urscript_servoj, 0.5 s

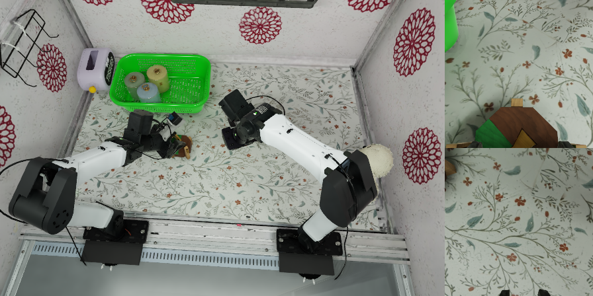R joints 43 92 76 -52 2 17, 275 -56 157, 31 21 -93, 44 -90 -6, 21. L joints -19 79 33 -1 21 20, 305 138 91, 51 -55 -66, -74 -68 -1, 55. Camera -164 -44 912, 48 3 -88, 6 -100 0
servoj([0.7471, 1.6130, 1.3228, -0.9062, 0.0346, 0.2962]) # right
rq_move(199) # right
servoj([-0.3242, 1.3727, 0.5844, -0.0242, 0.3634, 0.3504]) # left
rq_move(105) # left

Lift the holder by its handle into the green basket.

rq_move(197) # right
servoj([-0.3252, 1.3741, 0.5913, -0.0236, 0.3637, 0.3504]) # left
rq_move(108) # left
